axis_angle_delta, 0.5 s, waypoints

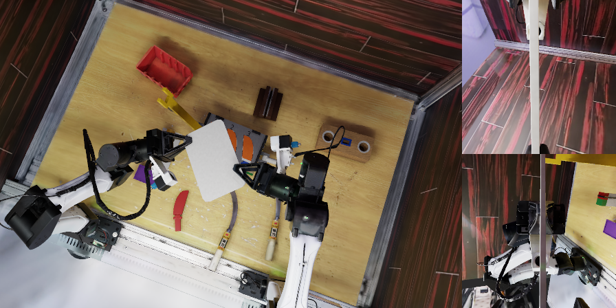R 257 -106 402, 11 95 -31, 10 -32 -94, 48. L 291 51 349, 40 -85 33, 9 -33 -94, 4. Camera 69 -144 1469, 20 7 -98, 33 -94 0

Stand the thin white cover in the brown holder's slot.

right position: 0.7 1.1 -0.4; rotation: -0.82 0.32 -0.47 0.7; gripper: 4.9
left position: 0.0 0.0 0.0; gripper: 0.0
